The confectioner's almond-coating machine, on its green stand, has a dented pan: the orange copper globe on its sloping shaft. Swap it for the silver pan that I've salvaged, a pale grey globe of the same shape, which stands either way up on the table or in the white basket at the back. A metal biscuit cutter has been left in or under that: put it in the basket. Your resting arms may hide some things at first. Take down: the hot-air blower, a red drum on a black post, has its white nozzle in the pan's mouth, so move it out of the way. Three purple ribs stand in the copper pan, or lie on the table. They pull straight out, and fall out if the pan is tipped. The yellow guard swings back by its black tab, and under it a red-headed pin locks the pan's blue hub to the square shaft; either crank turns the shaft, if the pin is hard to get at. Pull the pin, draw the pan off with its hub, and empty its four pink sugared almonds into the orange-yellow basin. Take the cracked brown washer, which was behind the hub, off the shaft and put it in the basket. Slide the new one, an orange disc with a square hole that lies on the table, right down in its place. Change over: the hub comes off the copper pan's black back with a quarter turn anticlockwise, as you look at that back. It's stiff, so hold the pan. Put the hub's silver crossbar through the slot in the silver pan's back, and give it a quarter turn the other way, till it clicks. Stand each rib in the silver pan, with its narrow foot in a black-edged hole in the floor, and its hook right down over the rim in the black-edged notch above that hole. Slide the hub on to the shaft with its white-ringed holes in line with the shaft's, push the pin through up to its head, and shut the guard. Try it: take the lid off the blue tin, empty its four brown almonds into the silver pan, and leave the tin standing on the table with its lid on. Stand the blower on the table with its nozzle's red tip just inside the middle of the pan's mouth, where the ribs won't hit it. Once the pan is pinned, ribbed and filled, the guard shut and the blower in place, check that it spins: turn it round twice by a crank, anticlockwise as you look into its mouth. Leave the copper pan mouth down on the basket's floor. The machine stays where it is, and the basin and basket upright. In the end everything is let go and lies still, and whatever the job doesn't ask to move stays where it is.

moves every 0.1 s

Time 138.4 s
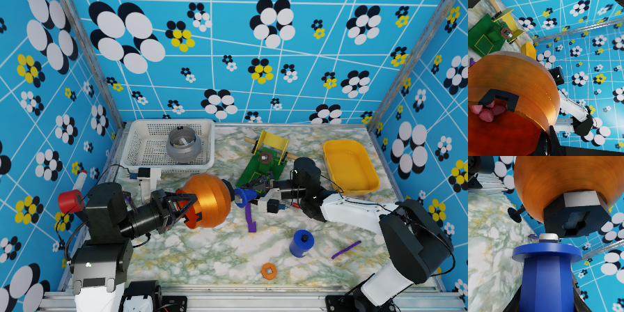C551 R507666347401510497490419558036 L480634325581522555530405493004

R500492500502500502490 L498507502496498500496
R499491500502500502490 L498510502494498499496
R499491500502500502490 L498511502494498499496
R499490501503501503490 L498510502494498499496
R500489501503501503490 L498510502494498499496
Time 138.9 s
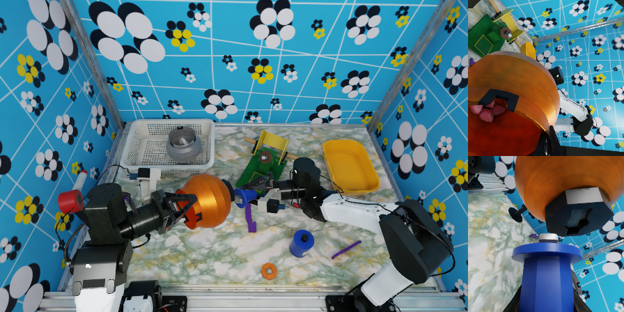C551 R507667347401511497489420558036 L480634325581522555530405493004

R500489502503501503490 L498510503494498499496
R500489502503501503490 L498510503494498499496
R500489501504501503490 L498510503494498499496
R500489501504501503490 L498510503494498499496
R500489501503501503490 L498510503494498499496
R500489502503501503490 L498509502494499499496
R500489501503501503490 L499507502495499499496
R500489501504501503490 L499505501496499500496
R500489501503501503490 L500504501
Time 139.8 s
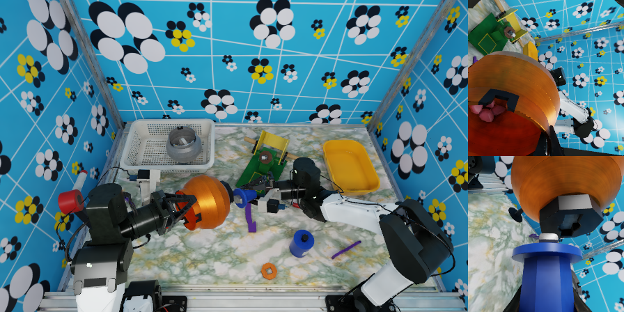C551 R507667347401511497489420558036 L479636326580523555530405497004

R500489502503501503490 L500503501
R500489502504501503490 L500503501
R500489501503501503490 L500502501
R500489501503501503490 L500502501
R500489501503501503490 L500502501
R500489501503501503490 L500502501
R500489501503501503490 L500502502
R500489502504501503490 L500502501
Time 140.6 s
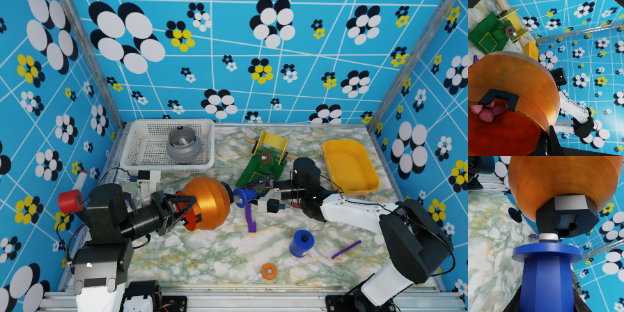C551 R507667347401511497489420559036 L479636326580524555530405497004

R500490502503501503490 L500501502
R500492501503501502490
R500493501
R500494501
R500494501
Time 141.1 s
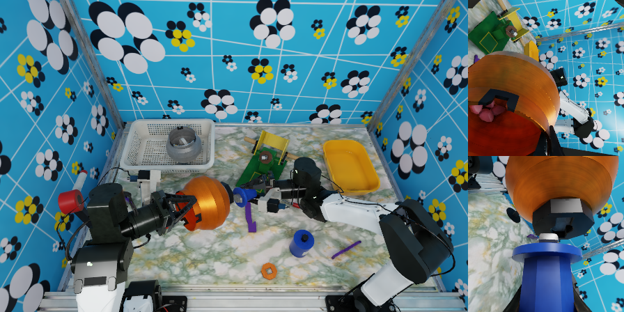C551 R507666348401510497490419558036 L479636326580524555530405498004

R500494501
R500494501
R501494501
R501494500
R500495500 L501498499
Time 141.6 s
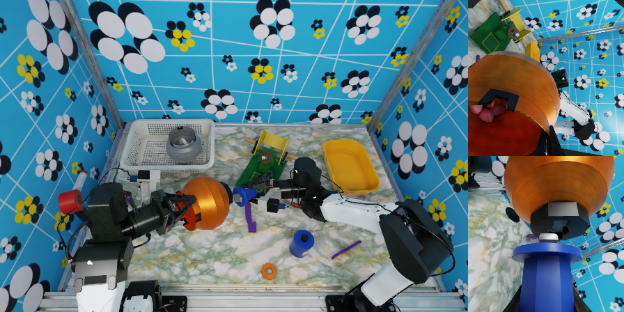C551 R507665348400510498491418557036 L479637326579525556530405500004

R500495499 L501498499
R511495507503500502490 L500497500502500499496
R522495515505499503490 L500495500
R532503515501501501490 L500495500
R537512511495503499490 L500495500503501499496
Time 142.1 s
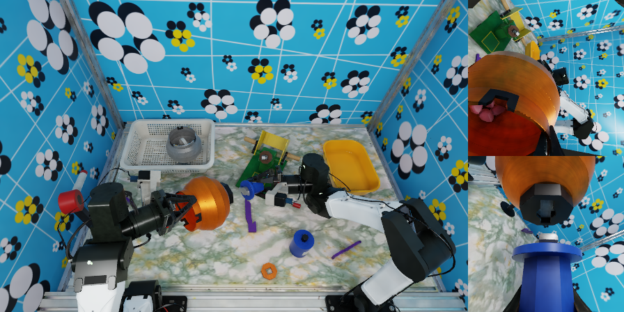C551 R514665354400508502495417556036 L479637326579525555530404501004

R536520503490503497490 L500495500503501500496
R538524497485505497490 L500495500503501500496
R540523496483507497490 L501495500503501500496
R533518494484506498490 L501495500503501500496
R533518494482507498490 L501495500503501500496
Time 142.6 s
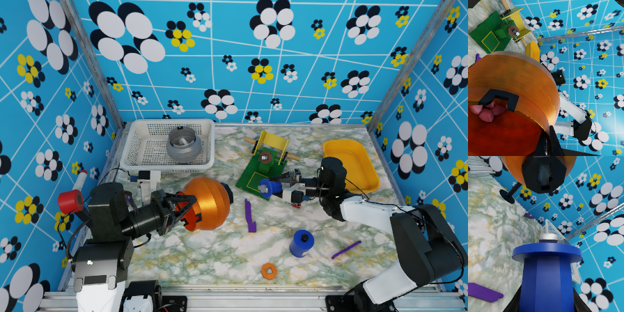C551 R529671357401512513500426567036 L479637326579525555530404501004

R534521494480509498490 L500495500504501500496
R528519493482507498490 L500495500504500500496
R530521493481508499490 L500495500503501500496
R532523494480510499490 L501495500503501500496
R527522493482508499490 L500495500503501500496
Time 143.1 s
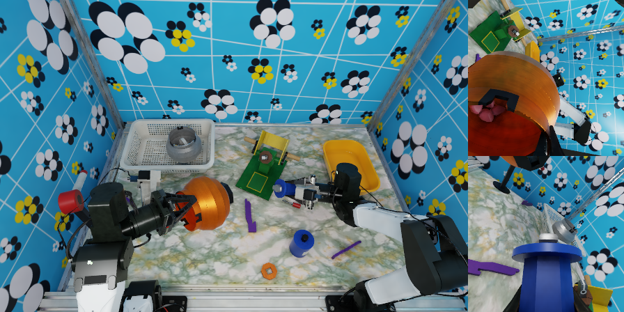C551 R542676359405516525510439578036 L479637326579525555530404501004

R529522493481510499490 L501495499503501500496
R532524493480511499490 L501495500503501500496
R525521491483508500490 L501495499503501500496
R529524493481510500490 L507486497503504500496
R530526492479511500490 L513476494503507500496
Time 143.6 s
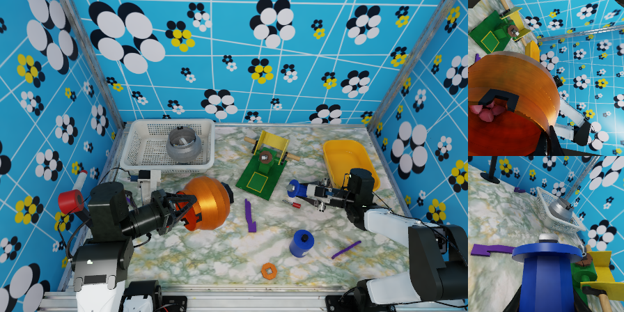C551 R554682360409522536522452585036 L480636326580525554530405500004

R523522490482508500490 L512477495503506500496
R527523491481510501490 L513477494503506500496
R529526490480512501490 L514480493502506501496
R535531489477514501490 L517476494502507501496
R538533489476516501490 L519473493502508501496
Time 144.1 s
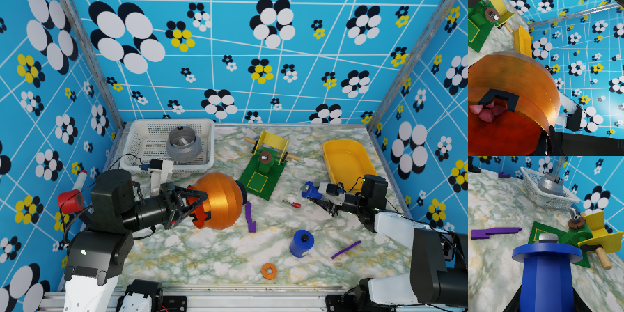C551 R568688361417530548539469587036 L488626323587524543530405493004

R523527488481510502490 L511482496501504500496
R523525489482510502490 L510483496501503500496
R527524492482511502490 L512482495501504500496
R533530492480513503490 L516476494502506501496
R534535492479514503490 L517473493502507500496
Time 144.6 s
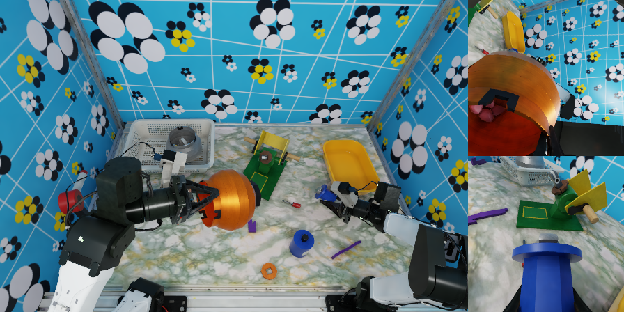C551 R581696362427539556555485582036 L494619320591524533529405490004

R522530491482509503490 L511480496502504500496
R513533489486506502490 L511481496502504500496
R507536489490503502490 L513481495501505501496
R503538489492501502490 L516474492502507500496
R499537489495500502490 L517472491503508500496
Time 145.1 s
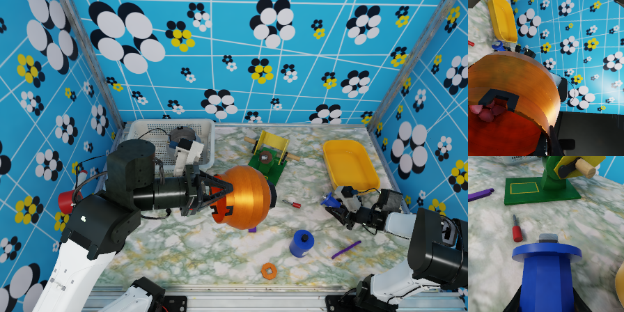C551 R588708361432547557563498577036 L502611318594525523529405488004

R496528491 L517473491503508500496
R496521492 L517474491503508500496
R496513493 L510484494502505500496
R496508493 L503492497
R495506492499498502521 L499498498
